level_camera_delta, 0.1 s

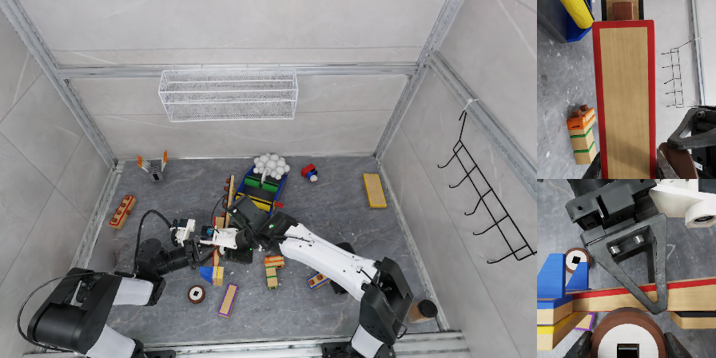R -103 738 318, -59 80 10, 4 -9 99, 51. L -138 779 346, 91 8 40, 13 -99 -9, 31. Camera 912, 2 79 61, 100 -2 0

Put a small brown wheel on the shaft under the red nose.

R497506500500500499459 L501497500501501499469
